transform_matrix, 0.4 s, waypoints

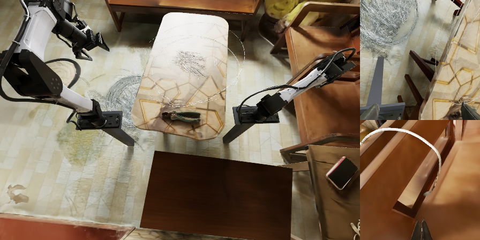R 311 -964 -115, 48 -74 -48, -88 -37 -31, 0. L 251 353 200, 12 -32 -94, 22 -91 34, 91. Camera -292 4 785, 34 -1 -94, -4 -100 0
right matrix: -0.056 -0.876 0.479 0.311 -0.569 -0.367 -0.736 -0.964 0.820 -0.314 -0.478 -0.115; gripper: 0.000
left matrix: 0.968 0.222 0.120 0.251 0.249 -0.914 -0.320 0.353 0.039 0.340 -0.940 0.200; gripper: 0.091

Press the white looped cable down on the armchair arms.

right matrix: -0.151 -0.861 0.486 0.309 -0.610 -0.306 -0.731 -0.982 0.778 -0.407 -0.479 -0.131
left gripper: 0.092
